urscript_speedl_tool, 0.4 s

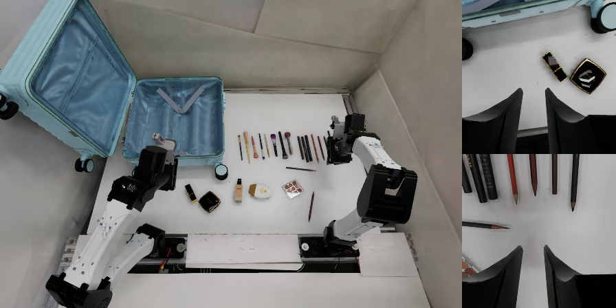R 400 886 487, -1 92 38, 100 1 1, 27. L -210 776 364, 11 74 66, 98 1 -17, 28. Camera 965, 0 86 51, 100 0 0

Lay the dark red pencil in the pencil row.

speedl(in_tool([-0.123, -0.059, -0.057, -0.08, 0.00, 0.19]), a=5) # right
rq_move(183) # right
speedl(in_tool([0.000, 0.000, 0.000, 0.00, 0.00, 0.00]), a=5) # left
rq_move(180) # left
